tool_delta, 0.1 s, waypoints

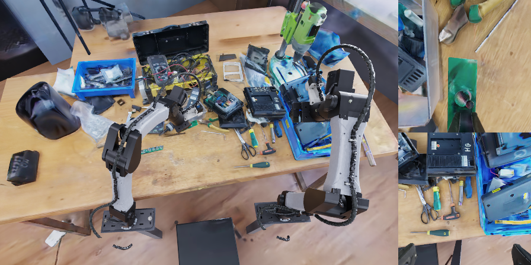R 356 679 437, -3 88 47, 100 1 4, 93. L -75 913 527, 28 94 16, 45 2 -89, 12. Camera 989, -1 88 48, 100 1 0

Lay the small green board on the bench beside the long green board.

L445529471488500522494
